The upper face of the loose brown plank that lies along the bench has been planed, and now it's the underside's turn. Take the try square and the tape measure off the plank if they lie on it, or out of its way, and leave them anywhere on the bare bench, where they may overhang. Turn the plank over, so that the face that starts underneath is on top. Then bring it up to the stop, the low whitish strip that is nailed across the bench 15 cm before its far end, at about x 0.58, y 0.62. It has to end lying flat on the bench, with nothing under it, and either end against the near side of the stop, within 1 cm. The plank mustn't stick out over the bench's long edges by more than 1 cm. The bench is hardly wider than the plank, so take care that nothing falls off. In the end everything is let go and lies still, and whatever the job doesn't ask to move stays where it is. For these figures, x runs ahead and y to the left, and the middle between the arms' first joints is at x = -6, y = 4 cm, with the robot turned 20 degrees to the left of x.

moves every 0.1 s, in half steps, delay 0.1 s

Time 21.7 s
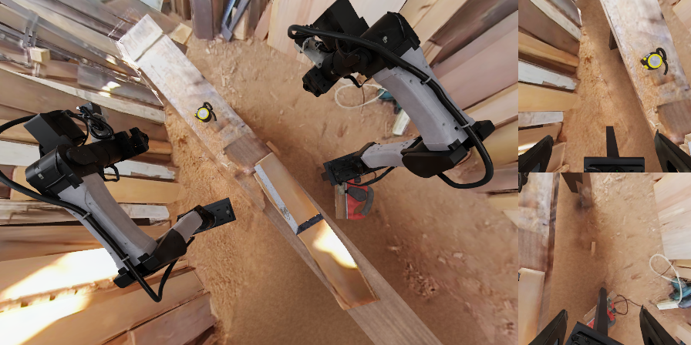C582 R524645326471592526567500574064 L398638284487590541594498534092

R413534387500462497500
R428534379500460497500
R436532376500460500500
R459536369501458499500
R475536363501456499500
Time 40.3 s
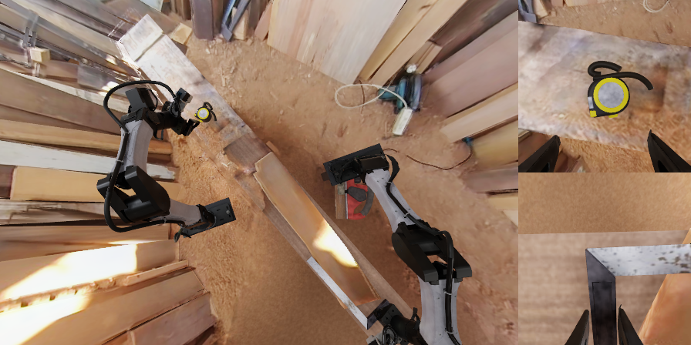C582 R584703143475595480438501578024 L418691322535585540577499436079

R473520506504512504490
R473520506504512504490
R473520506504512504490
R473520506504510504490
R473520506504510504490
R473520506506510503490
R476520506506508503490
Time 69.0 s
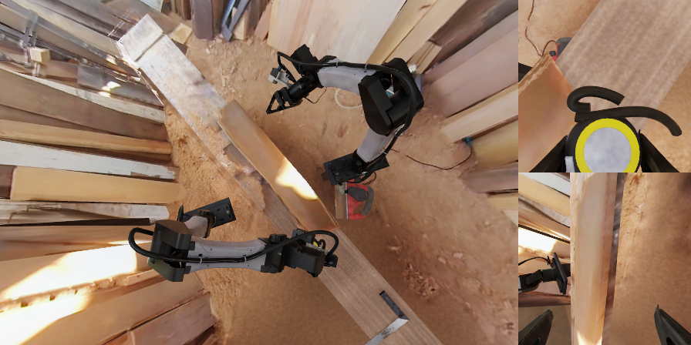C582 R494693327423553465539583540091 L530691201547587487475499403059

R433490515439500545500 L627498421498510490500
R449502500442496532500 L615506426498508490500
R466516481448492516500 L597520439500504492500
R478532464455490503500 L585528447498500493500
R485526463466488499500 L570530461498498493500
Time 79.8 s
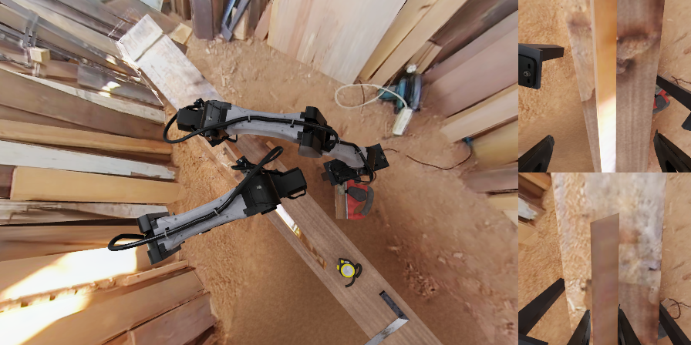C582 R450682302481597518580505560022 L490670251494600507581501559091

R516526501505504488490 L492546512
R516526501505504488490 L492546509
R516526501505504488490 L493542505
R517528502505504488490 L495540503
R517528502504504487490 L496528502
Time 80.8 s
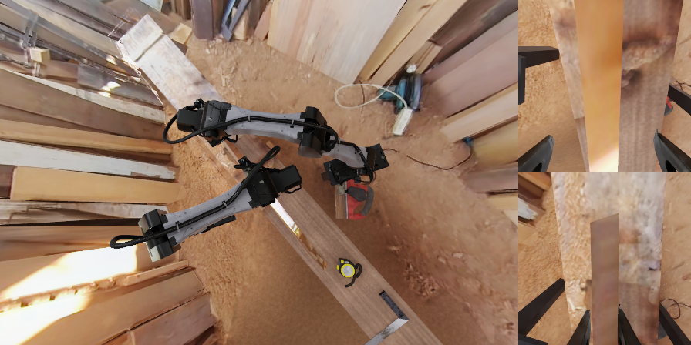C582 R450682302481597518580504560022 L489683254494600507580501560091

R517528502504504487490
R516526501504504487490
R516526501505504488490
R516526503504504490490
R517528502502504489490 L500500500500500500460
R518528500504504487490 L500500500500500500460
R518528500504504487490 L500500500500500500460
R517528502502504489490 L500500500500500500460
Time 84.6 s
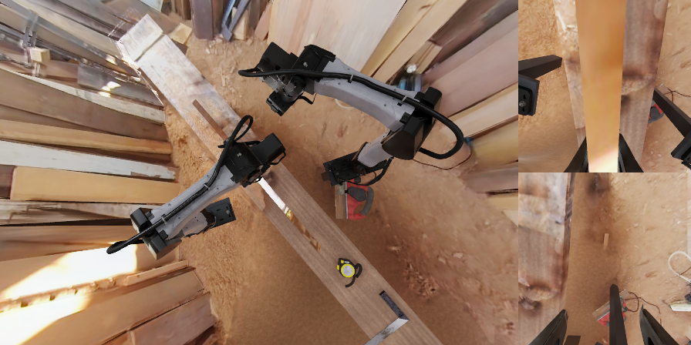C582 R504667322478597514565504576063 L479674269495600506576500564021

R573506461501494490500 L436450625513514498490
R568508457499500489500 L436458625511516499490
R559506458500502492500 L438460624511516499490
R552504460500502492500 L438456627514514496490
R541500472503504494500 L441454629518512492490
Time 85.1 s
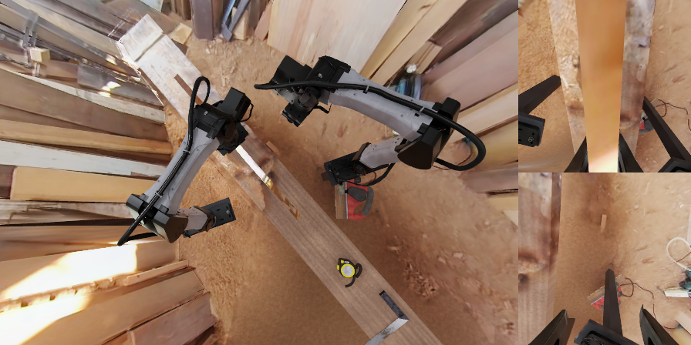C582 R516671313486599508563502578063 L463673293495600506576500565021

R532496483503504497500 L442454631522512487490
R524494494506504500500 L446454632525510484490
R520492499507504501500 L448454630526510483490
R516490501507502501500 L451452630526510480490
R514488502507502501500 L452448632527508479490
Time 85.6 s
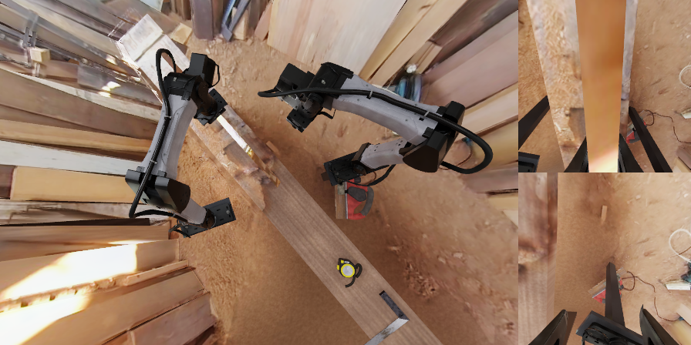C582 R519672310489599506563502577063 L448674318501599513576491565021

R514490505507502501500 L455448626531508477490
R514488505507502501500 L458446618533508476490
R514488505507500501500 L466458593531508474490
R514488505507500501500 L476466575532510473490
R514490505507502501500 L484482545529510470490
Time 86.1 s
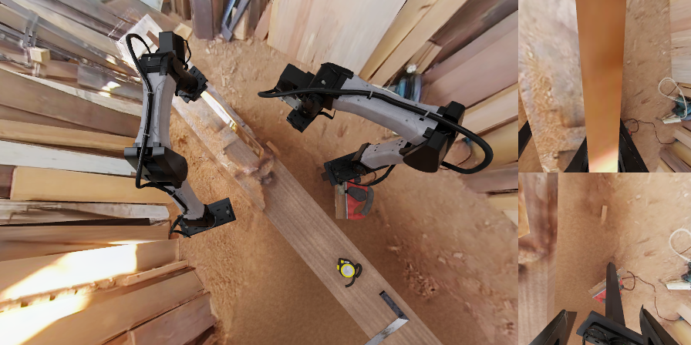C582 R519672310489599506564502577063 L434677340510597522573477565021

R514488505507502501500 L490496523528510469490
R514488505507502501500 L494510497524510465490
R513488504507500501500 L495500482522510463490
R513488504507500501500 L493506478524510465490
R514488505507502501500 L489522474523508462490
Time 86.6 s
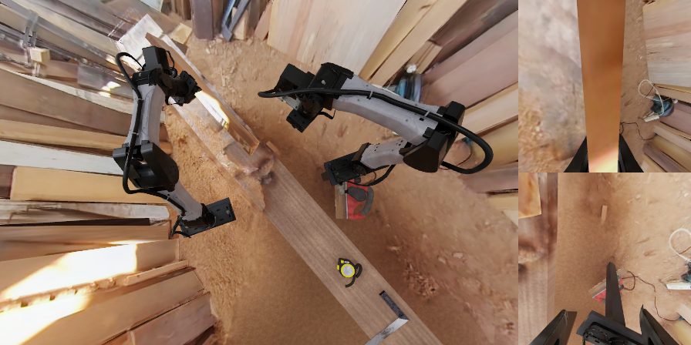C582 R519672310489599506564502577063 L427685344526589537568456559021

R514488505507502501500 L488526471525508458490
R513488504509500502500 L490528469525510458490
R513488504509500502500 L493530469525510458490
R514488505507500501500 L494532468525508458490
R514490505507502501500 L498532469522508461490
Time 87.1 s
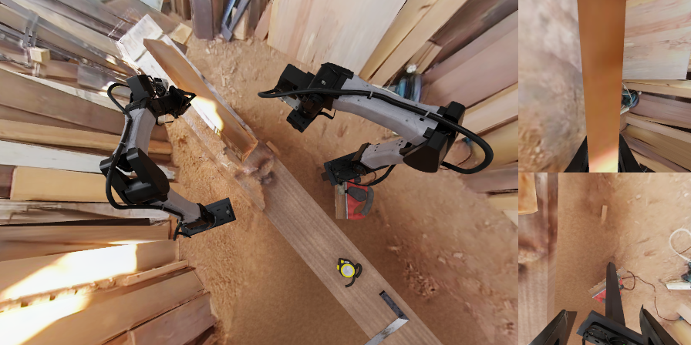C582 R519672310489599506564502577063 L420689340548569555553428545021

R513490506507502501500 L501530472518508465490
R513490506507502501500 L507524477513508474490
R513490506507502501500 L509520481509508478490
R513490506507502501500 L513514485503508484490
R514490505507502501500 L513512488499508489490
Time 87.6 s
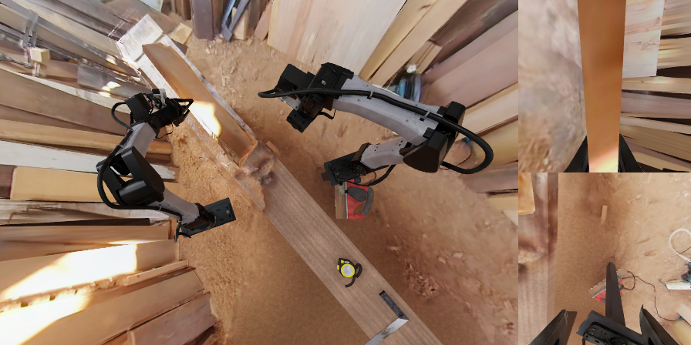C582 R519672310489599506564502577063 L417693337557552563540415534021

R512490505507500501500 L515510489498508490490
R510494504 L516510491497508492490
R509498502 L515508489497508492490
R509498502 L516508491498508493490
R507496504 L516508491498508493490
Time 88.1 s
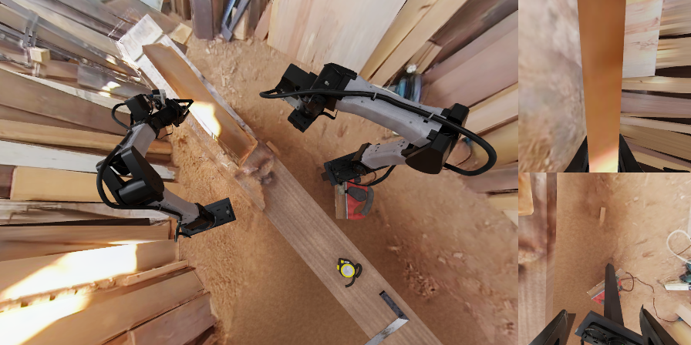C582 R520671310489599508564501577063 L417693337557552564540415534021

R506496503 L516508491497508492490
R506496503 L516510491497508492490
R506496503 L516508491498508493490
R506496503 L516508491497508492490
R506496503 L515508489497508492490
R506498503 L516508491498508493490
R506500503 L516508491498508493490
R504502501 L516508491497508492490
L516508491497508492490
L516508491498508493490
L516508491498508493490
L516508491497508492490
L516508491497508492490
L516508491498508493490
L516508491498508493490
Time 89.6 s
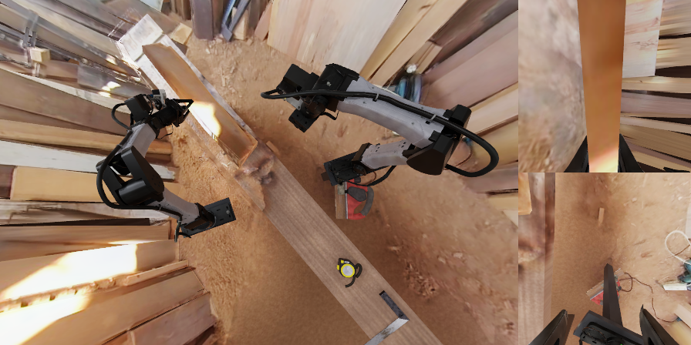C582 R521671310489599509564500577063 L417693337557552564540415534021

L516508491497508492490
L516508491497508492490
L516508491498508493490
R493502493500502500460 L516510491498508493540
R487504488500502500460 L516514491497508492540
R470510473499502499466 L515518492498508490534
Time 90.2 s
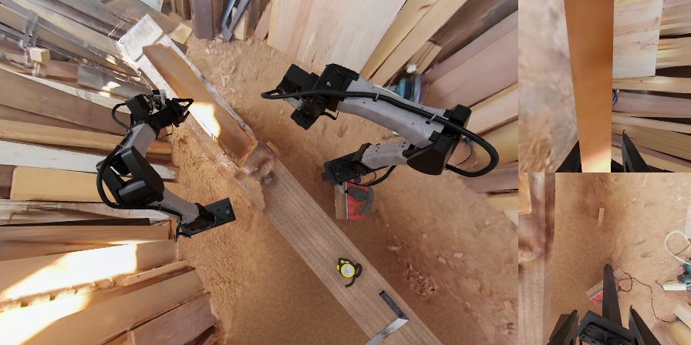C582 R521671310489599510563500578034 L417694336557553563540415535045

R457518461499502499484 L515510498501508490505
R439526448497506497493 L516504501505510491500
R429534444497508497500 L514504502505508491500
R423536439496510496500 L516506503505508491500
R420532439497512497500 L516506503504510490500
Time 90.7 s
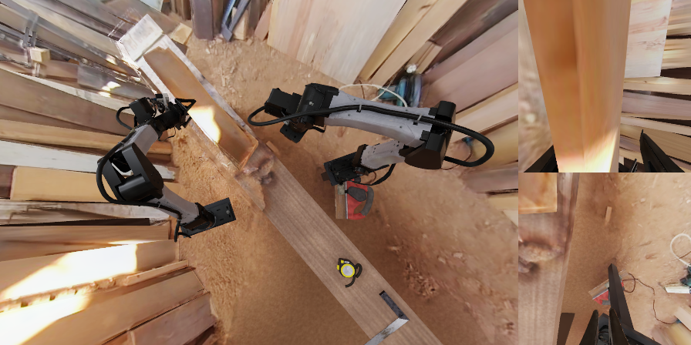C582 R512675299490599508559499580008 L417699336556554562540416537064

R414526440497514500500 L516506503504510490500
R409520443500514503500 L516504503505510488500
R407520441500514503500 L510500501507508490500
R407522439500512503500 L504504496504508490500
R409526443499512504500 L497504489502508491500
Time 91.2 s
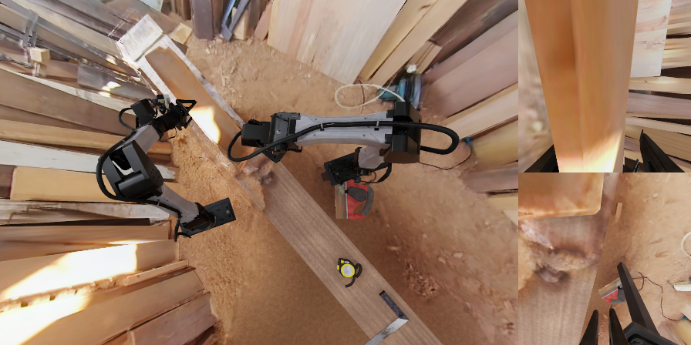C582 R498682286494600507560498580008 L417701336557553563540415535064

R413530447499512504500 L489504482502508491500
R423540460500510503500 L480502477500506492500
R429550471500510503500 L474504475501506493500
R438560485500508503500 L470500473500504494500
R444564493500506503500 L466500472
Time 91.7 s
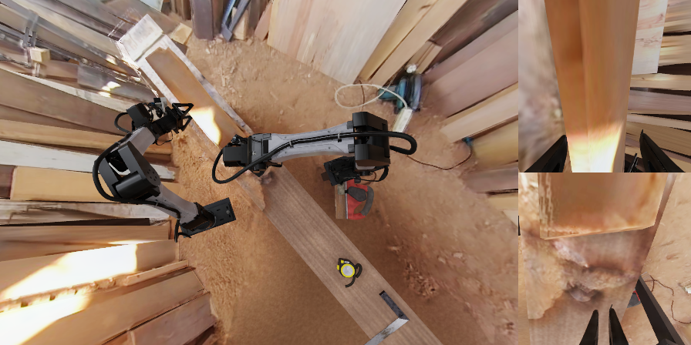C582 R485690277494600507562499579008 L413701332560551562538414534064

R457564497 L460486467
R467564498 L457474464
R481558497 L454452461506506503500
R494560497501504493500 L451428462509506505500
R501550499501504493500 L452406470517508508500
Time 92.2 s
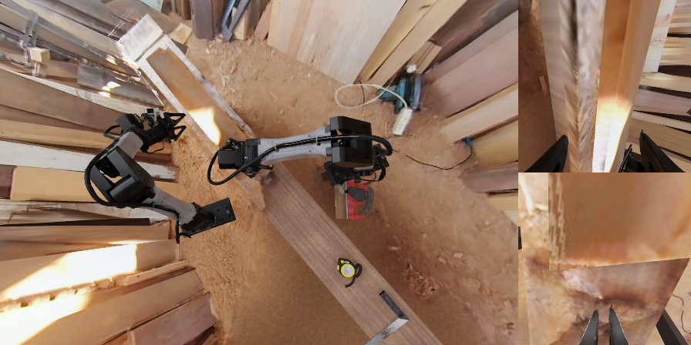C582 R477700276490599507563501578008 L405701321561553558533415542064

R500542497500504494500 L452398476523508510500
R501532499501504496500 L464414484522508509500
R500528497501504496500 L475432491519506506500
R501526499500504494500 L490450502517506502500
R500524497500504494500 L496460507516506501500
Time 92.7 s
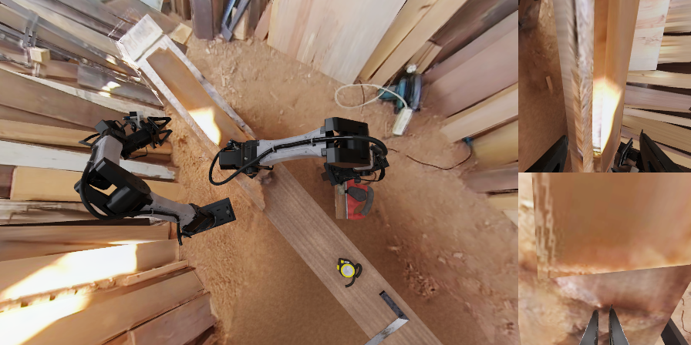C582 R477703276491599507563501578008 L397690315560554560537416539064

R500524497 L500462508513504498500
R500524497 L499464510511502497500
R500524497 L499464510508502497500
R500524497 L500466508508502497500
R500524497 L499466510510502498500
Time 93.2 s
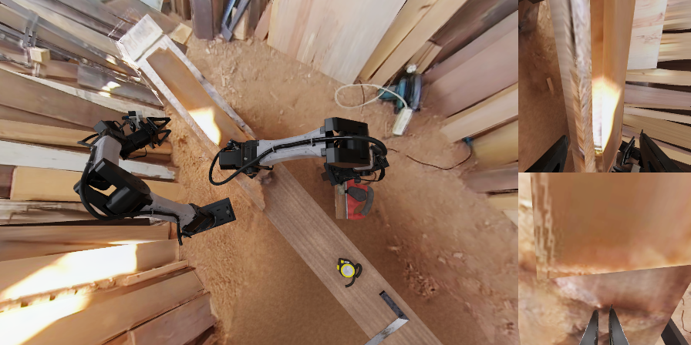C582 R477703276491599507563500578008 L397689315560553560539415536064

R500524497 L499466510508502497500
R497518497 L500468508508500497500
R497508497 L499468510508500497500
R494500497 L502468507507500495500
R494498497 L502468507507500495500
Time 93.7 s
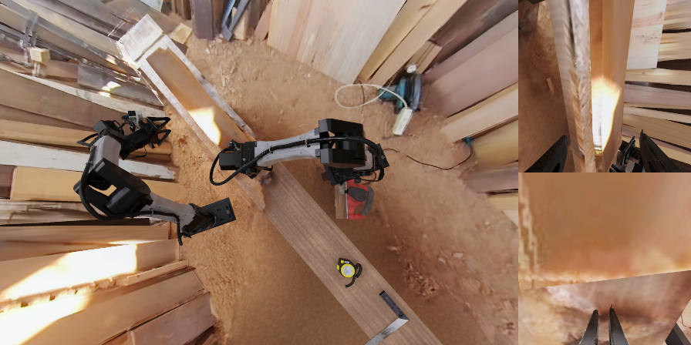C582 R478706276494600507564499577008 L397689315560553559539415536064

R494498497 L502468507507500495500
R494498497 L502468507507500495500
R494498497 L502468507507500495500
R494498497 L500472508507500495500
R494498497 L499480507505500497500
R496498499 L500490503
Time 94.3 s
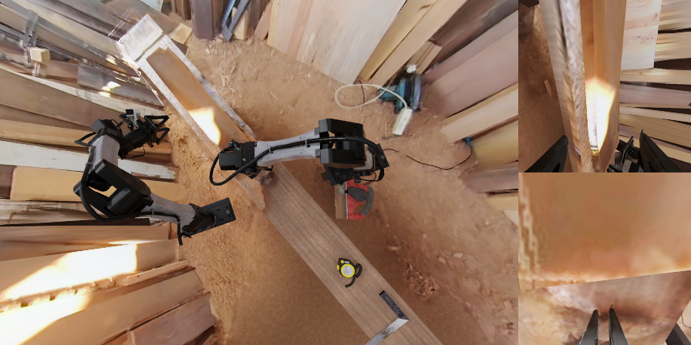C582 R478706276494600507564499577008 L397686316561551561539414534064

R496498499 L501494501
R496498499 L501494501
R496498499 L500496500
R496498499 L500496500
R497498500 L500496500
R497498500
R496498502 L500496500
R497498500 L499496501
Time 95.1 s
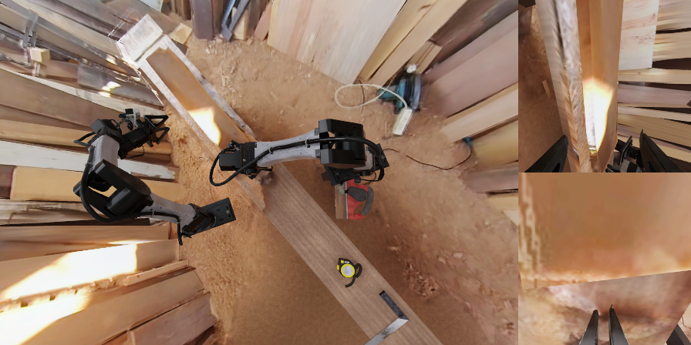C582 R478706276494600507564499577008 L397685316561550561538414533064

R497498500
R497498500
R497498500
R497498500
R495498503
R492498506
R488496511
R484494515
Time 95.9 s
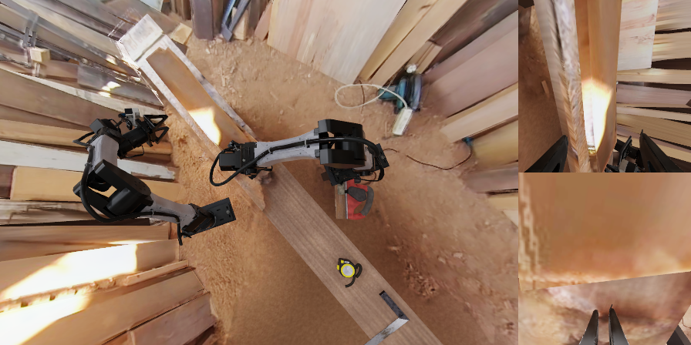C582 R478707276494600507564498577008 L397685316561550561538413533064

R483492517
R484492518
R484492521
R487492523
R487494523
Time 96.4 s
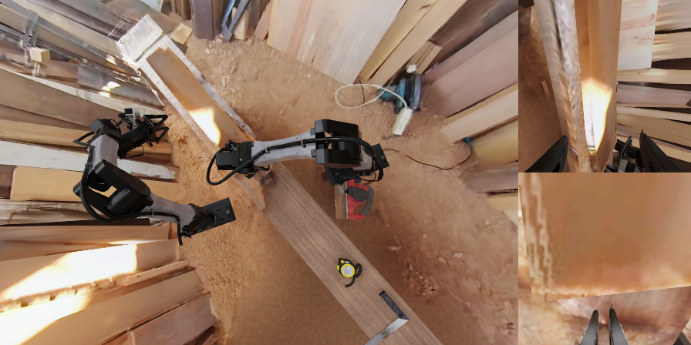C582 R475706277493600507564499577008 L397685316561550561538413533064

R489494525
R489494525
R489492525
R487492523
R488492522
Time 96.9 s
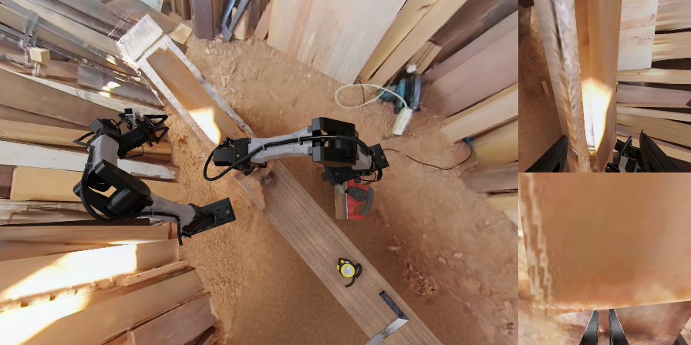C582 R473706279493600507564499577008 L397685316561550561538413533064

R488492522
R487494523
R488494522
R483494525
R479494530
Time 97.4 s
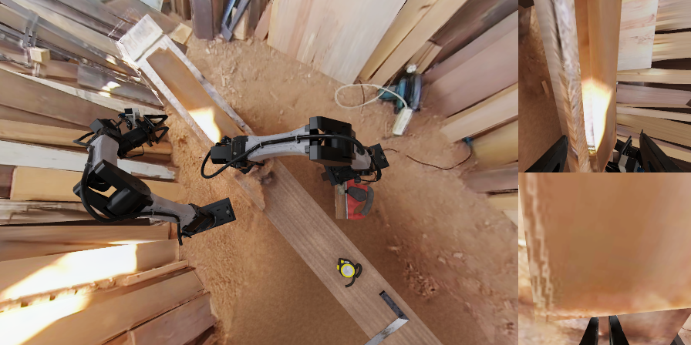C582 R472706281495600506564498577008 L397685316561550561538413533064

R478492531
R478492537
R477492541504502504500
R478492542506502505500
R478492545506502505500
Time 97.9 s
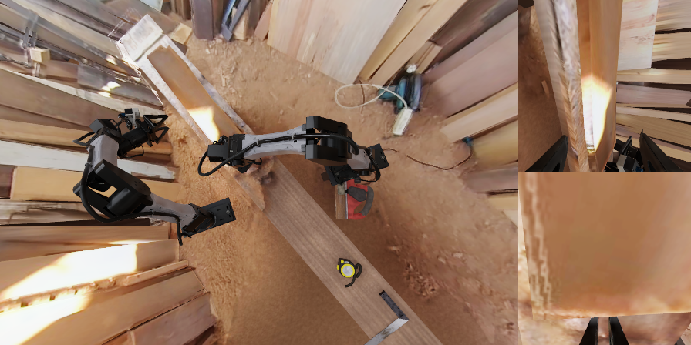C582 R470706281495600504563500578008 L397685316561550561538413533064

R476490548507502504500
R474490550507502504500
R476490551507502504500
R479490551507502504500
R479490551507502504500
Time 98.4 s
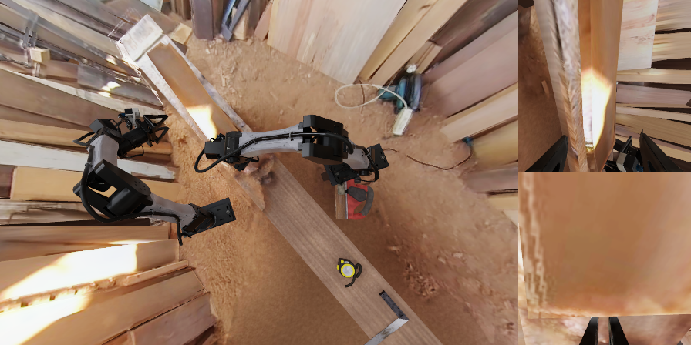C582 R467706283495600503563501578008 L397685316561550561538413533064

R479490551509502505500
R480490552509502505500
R482490551507502504500
R479490554507504504500
R479490554507504504500
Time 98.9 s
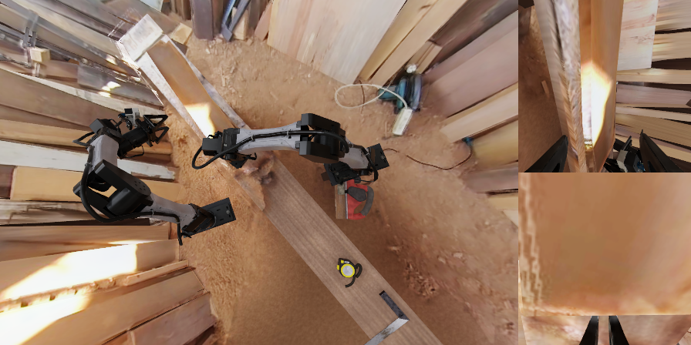C582 R465706285495600503562501578008 L397685316561550561538413533064

R480490552507504504500
R480490552509502502500
R480490552509502502500
R480492552509502505500
R482492553509504505500
